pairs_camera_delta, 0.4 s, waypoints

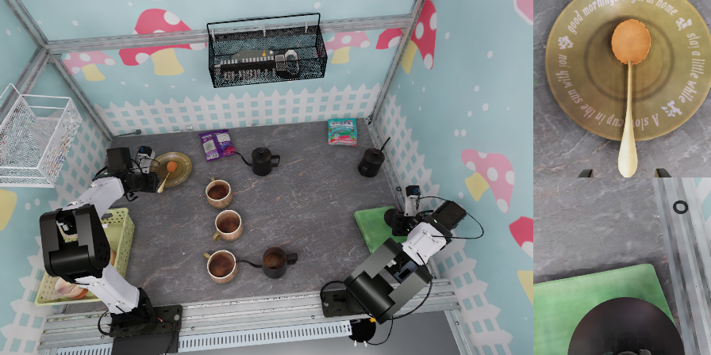R 417 126 903, 2 -13 99, 100 1 -2, 15. L -400 10 1007, 9 -3 100, 99 13 -9, 35. Camera 933, -2 -55 -84

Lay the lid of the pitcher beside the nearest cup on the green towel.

R: position x=+14 y=+19 z=+27 rotation rx=-0.9 ry=+2.3 rz=+2.7 grip=-15 | L: position x=+0 y=+0 z=+0 rotation rx=+0.2 ry=+0.1 rz=+0.1 grip=+1
